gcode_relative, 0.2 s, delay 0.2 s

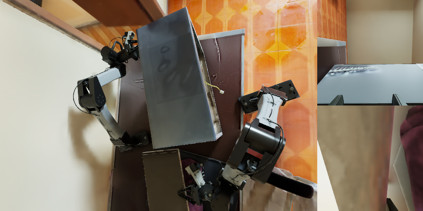R -274 109 123, 14 99 -9, 0 -9 -100, 31. L 436 69 149, -2 -100 0, 0 0 100, 55. Camera -75 -175 842, 24 34 -91, -28 -87 -40

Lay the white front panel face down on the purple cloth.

T1 G91 G1 X-0.1 Y0.1 Z-0.9 A-0.2 B0.0 C-0.1 S0.0
T2 G91 G1 X0.0 Y0.0 Z0.0 A0.0 B0.0 C0.0 S55.7
